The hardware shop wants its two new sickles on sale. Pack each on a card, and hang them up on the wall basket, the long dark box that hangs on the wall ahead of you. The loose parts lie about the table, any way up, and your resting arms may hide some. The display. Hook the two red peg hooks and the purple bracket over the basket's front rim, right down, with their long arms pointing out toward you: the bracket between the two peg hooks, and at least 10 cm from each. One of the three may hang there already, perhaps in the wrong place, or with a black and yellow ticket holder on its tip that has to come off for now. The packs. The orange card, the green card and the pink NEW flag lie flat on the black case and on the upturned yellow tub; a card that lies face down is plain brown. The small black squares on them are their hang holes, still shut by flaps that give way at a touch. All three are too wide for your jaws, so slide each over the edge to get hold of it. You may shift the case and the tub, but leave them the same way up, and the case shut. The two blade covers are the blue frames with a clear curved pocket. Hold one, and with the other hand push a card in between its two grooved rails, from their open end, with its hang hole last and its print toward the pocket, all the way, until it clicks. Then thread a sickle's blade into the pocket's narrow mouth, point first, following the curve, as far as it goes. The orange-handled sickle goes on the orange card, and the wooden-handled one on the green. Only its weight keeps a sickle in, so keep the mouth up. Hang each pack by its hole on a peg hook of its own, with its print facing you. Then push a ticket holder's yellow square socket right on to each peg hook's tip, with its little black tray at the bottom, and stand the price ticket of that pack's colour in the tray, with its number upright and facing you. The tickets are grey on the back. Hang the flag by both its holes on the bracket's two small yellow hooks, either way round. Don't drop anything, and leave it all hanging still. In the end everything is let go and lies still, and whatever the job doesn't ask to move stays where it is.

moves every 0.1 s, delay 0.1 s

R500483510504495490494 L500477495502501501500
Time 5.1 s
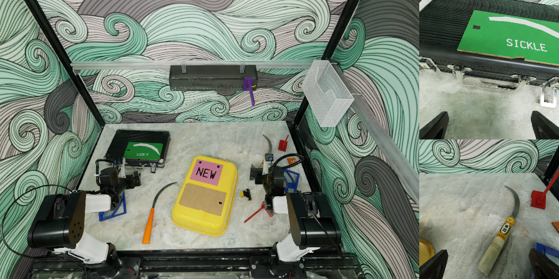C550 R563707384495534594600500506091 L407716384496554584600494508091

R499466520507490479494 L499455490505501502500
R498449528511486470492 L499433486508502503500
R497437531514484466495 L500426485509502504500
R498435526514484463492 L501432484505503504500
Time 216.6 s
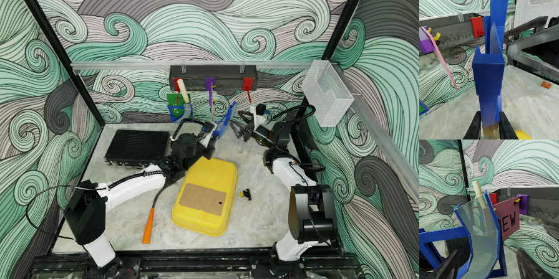C550 R525641400420480557557506582063 L510653387556514582580515442018

R492498503
R495499502
R496499501
R496499500
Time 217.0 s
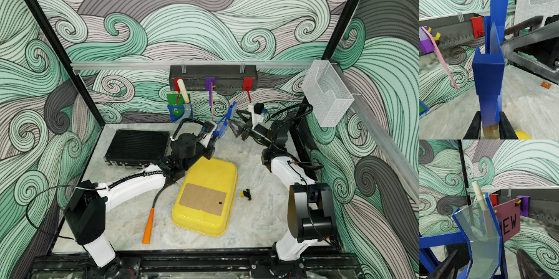C550 R524641401420480557557506582063 L510653387556514582580515442018

R496499500
R496499500
R497499500
hold
hold
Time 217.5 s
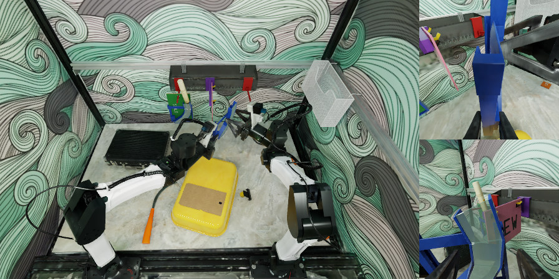C550 R523640401420480557557505582063 L510653387556514582580515442018

hold
hold
R500500500500500500460
R500500500500500500460
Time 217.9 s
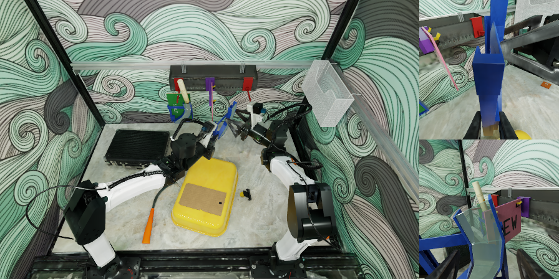C550 R523641401420480557557505582044 L510653387556514582580515442018

R500500500500500500460
R502500501500501500466
R502500501500501500466
R502500501500501500466
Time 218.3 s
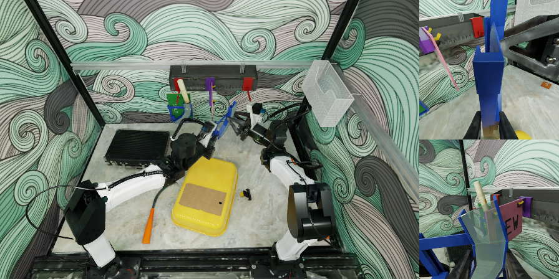C550 R522641401420480556557505582035 L510653387556513582580515442018

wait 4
L501501500500501500519
L501501500500501500519
L500501500500500500516
R499498498 L500502500
R498497497 L500503500
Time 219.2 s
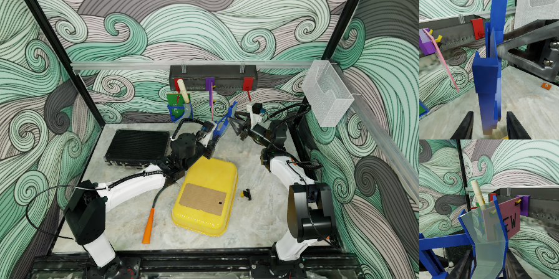C550 R523641402421481558558505581035 L510653387556513582580515442035

R498497497 L500503500
R499497497 L500503500
R499497498 L500503500
R499497498 L491501486
R498497497 L483499472
R499497498 L483507465498504508500
R499498498 L490514465497508515500
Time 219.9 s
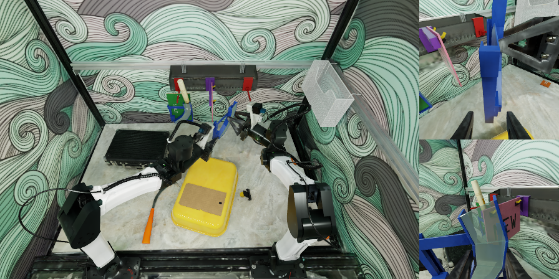C550 R523641402421480558558505581035 L505652382556513582580515442035

R499498499 L503532471495512525492
R499499499 L510554474492515534492
L514565475490517539491
L516562476490518540495
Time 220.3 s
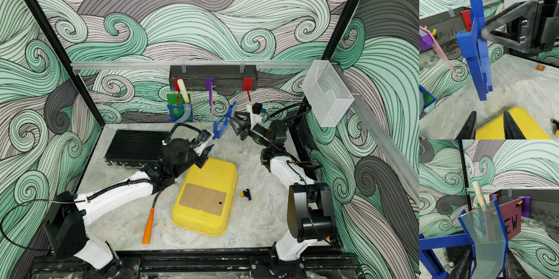C550 R523641401420480557557504582035 L505658374559528575569530434026

L516562476490519541493
L514566475490519542495
L511568473489519542492
L508568473489519542495
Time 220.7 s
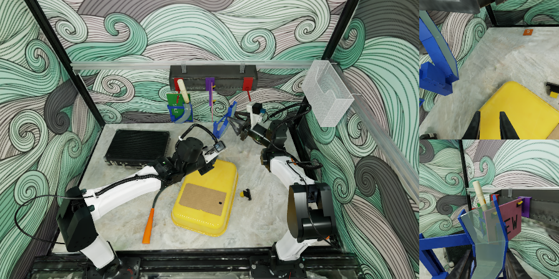C550 R523641401420480557557504582035 L510671369557553564544546423017

L506567472489519542493
L504565472489519543495
L501564471490518543495
L498564471490518543500
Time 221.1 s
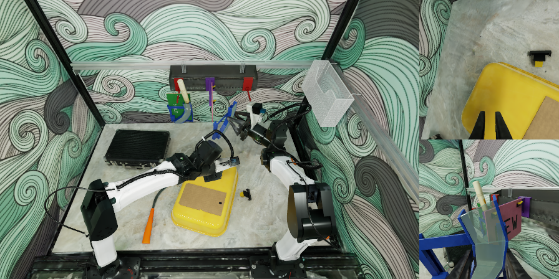C550 R523641401420480557557504582035 L515686362545575549513549414008

L495564471490517544493
L493562472490517544495
L488548477492513534500
L482535481493508525500
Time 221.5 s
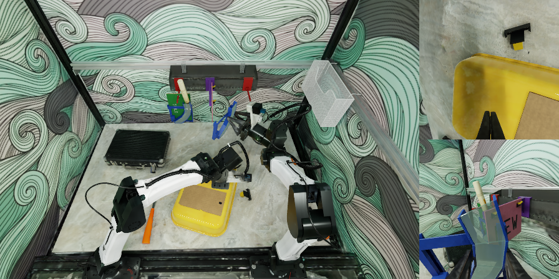C550 R523641401420480557557504582035 L518700356525589539484544412000

L479522486495504517500
L485514492497502511500
L489514494497502509500
L491514494497502508500
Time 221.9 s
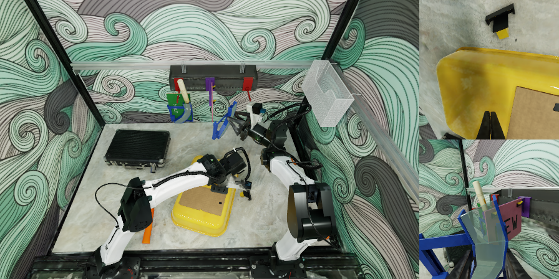C550 R523641401420480557557504582035 L514702354518591537478540411000

L493513494497501507500
L496511496498501505500
L498507497499500503500
L500502498
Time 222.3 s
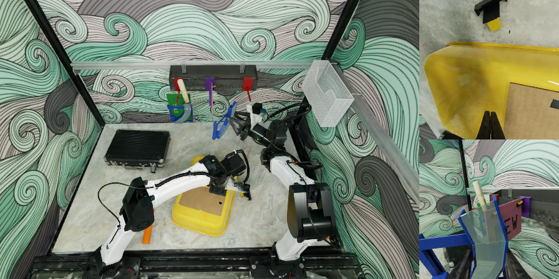C550 R523641401420480557557504582035 L511705353512593534475536410000

L502500499
hold
hold
hold
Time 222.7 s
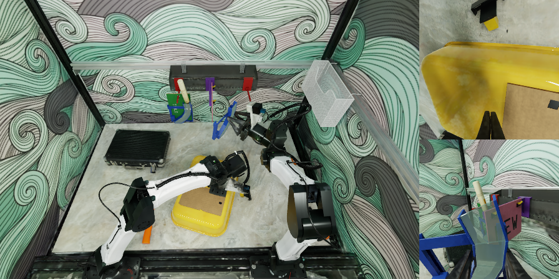C550 R523641401420480557557504582035 L512705352512593534474537411000

hold
L498506503
L495513505
L495516505
L494516504499501499500
L497509504
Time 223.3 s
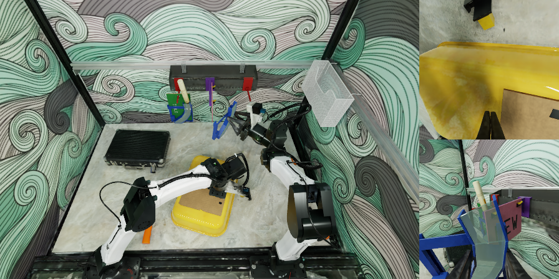C550 R523641401420480557557504582035 L511710352511594534473535410000

L498506505
L498503505
L498504504
L496507503
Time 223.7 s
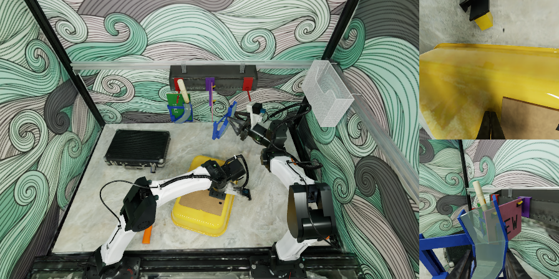C550 R523641401420480557557504582035 L512712353513593535473537411000

L495511502
L494511498
L494511493
L493511490
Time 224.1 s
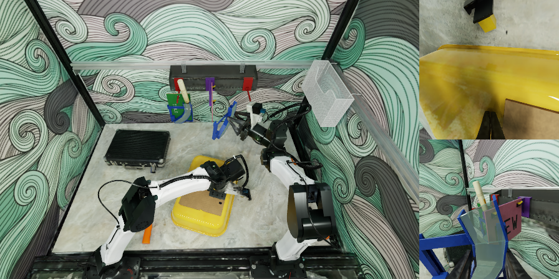C550 R523641401420480557557504582035 L512712353515592536474539412000

L491511488
L489511485497499502500
L487511481497499503500
L486511477496499503500
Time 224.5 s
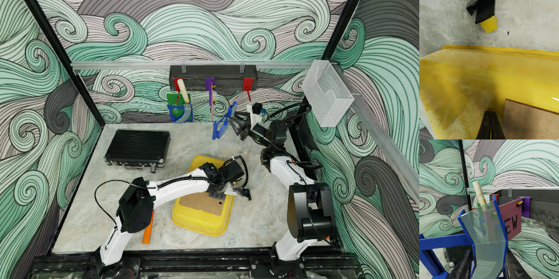C550 R523641401420480557557504582035 L512712353516590539475542413000

L486511473494500503500
L485511469493500504500
L484511467492500504500
L484511467492500504500
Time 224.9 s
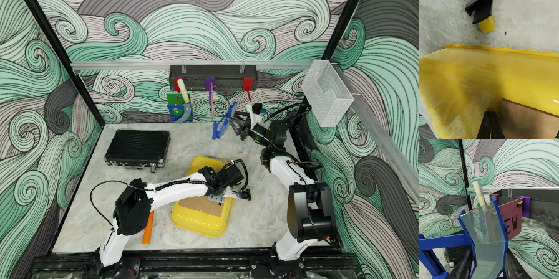C550 R523641401420480557557504582035 L511712350516589542476545414000

L483511467492500504500
L483511468492500504500
L483511469492500504500
L484511471491500504500
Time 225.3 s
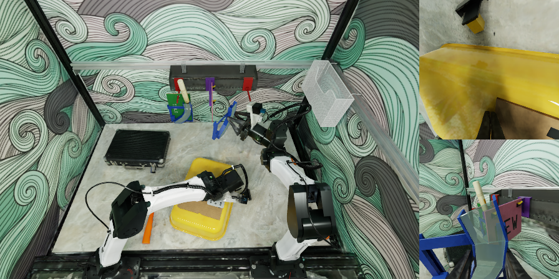C550 R523641401420480557557504582035 L510712346516589542476545414000

L484511472491500504500
L484511472491501504500
L483511471492501504500
L484511473492501504500
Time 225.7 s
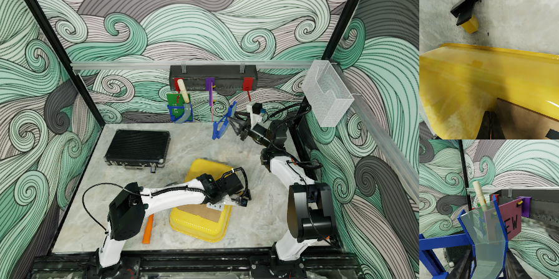C550 R523641401420480557557504582035 L510712343516589542476545414000

L485511477491500504500
L486510480491500504500
L486510481491500504500
L486510481491501504500
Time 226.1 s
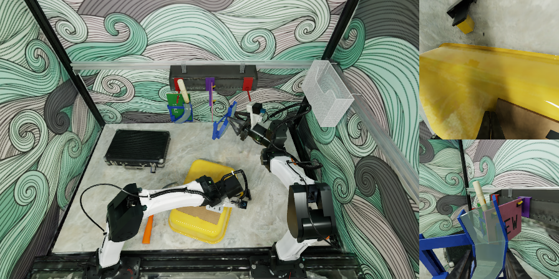C550 R523641401420480557557504582035 L510712342516589542476545414000

L486510481492501504500
L487510482492501504500
L488510485493501504500
L490510488494500504500
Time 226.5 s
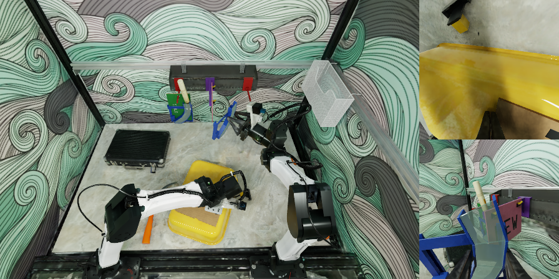C550 R523641401420480557557504582035 L509712340517590540476543413000

L491510490495500504500
L491510491495500504500
L491510491495501505500
L491510491495501505500
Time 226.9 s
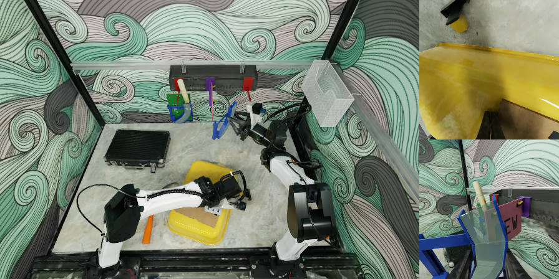C550 R523641401420480557557504582035 L508712340517590539476542412000

L491507491495501505500
L491504491496501505500
L490504488496501505500
L490505485496501504500
L489505483496501504500
L490505482497501503500
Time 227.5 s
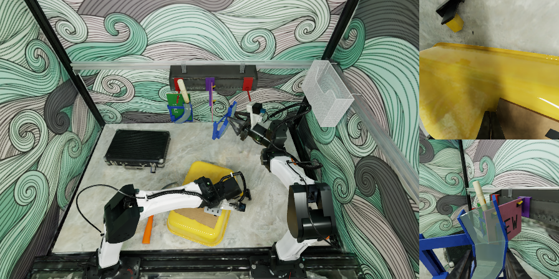C550 R523641401420480557557504582035 L507712337516591537475540412000

L490505482497500503500
L491505484498500503500
L492505485498500502500
L492505486
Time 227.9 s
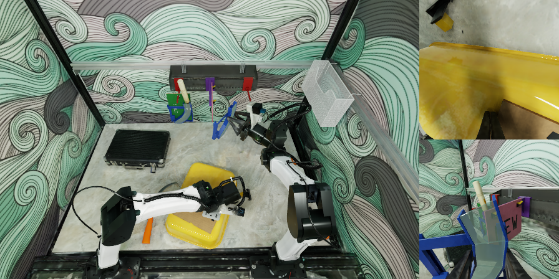C550 R523641401420480557557504582035 L506712333515592536474539412000

L493505488
L494505488
L494505489
L494505489
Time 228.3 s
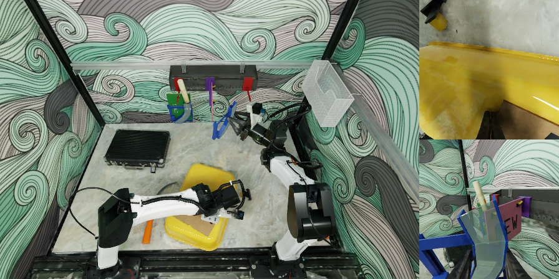C550 R523641401420480557557504582035 L505712330515592536475539412000

L495505491
L495505494
L496505496
L496505496
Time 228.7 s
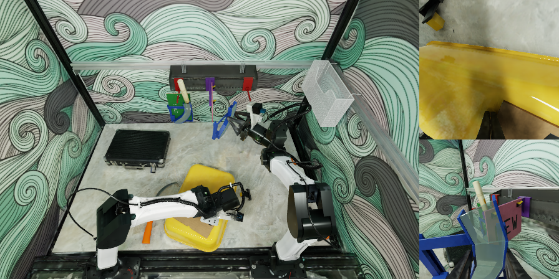C550 R523641401420480557557504582034 L505712329515592536475539411000

L496505496
L496505496
L496505496
L496504496
L495505492
L494505487
L493505484
L492505482
L492505482
L493504483
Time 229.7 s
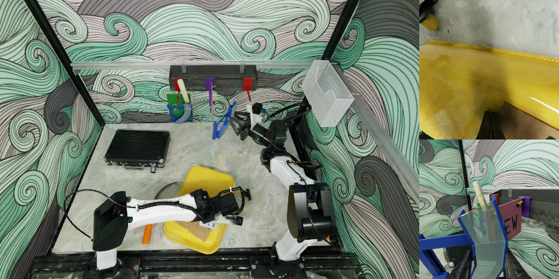C550 R523641401420480557557504582034 L503712325515592536474539412000

L493504483
L493504483
L493504486498500502500
L493504486497500502500
